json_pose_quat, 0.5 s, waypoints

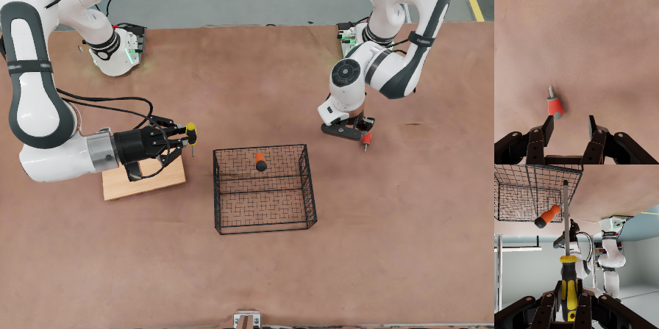R 517 -121 367, -33 92 -23, -94 -32 5, 24. L 373 386 98, -5 33 -94, -42 -86 -28, 52. Camera 858 30 1040, -36 -1 -93, 1 100 -2
{"right": {"position": [0.517, -0.121, 0.367], "rotation": [0.344, -0.629, 0.469, 0.516], "gripper": 0.024}, "left": {"position": [0.373, 0.386, 0.098], "rotation": [0.159, -0.964, 0.207, 0.058], "gripper": 0.052}}

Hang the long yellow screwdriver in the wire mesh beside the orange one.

{"right": {"position": [0.550, -0.057, 0.352], "rotation": [0.401, -0.584, 0.450, 0.544], "gripper": 0.000}, "left": {"position": [0.362, 0.429, 0.092], "rotation": [0.073, -0.983, 0.160, 0.046]}}
